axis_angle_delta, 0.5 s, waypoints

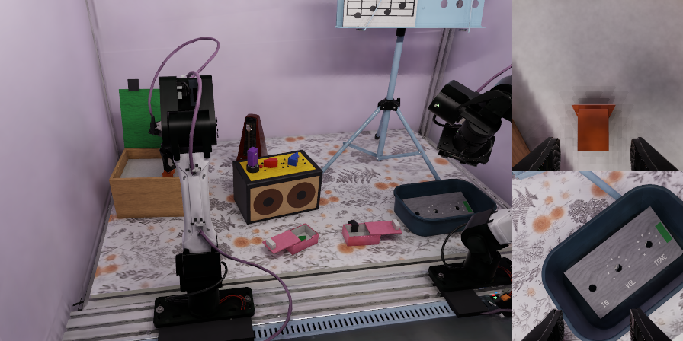R 166 -292 234, 61 -26 -75, -54 -83 -15, 33. L 391 365 138, 28 40 -87, 81 -59 -1, 36. Camera -568 289 688, 84 -13 -52, -15 -99 1

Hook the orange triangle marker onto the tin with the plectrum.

right position: 0.0 0.0 0.0; rotation: 0.38 -0.52 0.77 0.1; gripper: 3.4
left position: 0.1 0.4 -1.8; rotation: -0.70 0.42 -0.57 0.7; gripper: 3.7
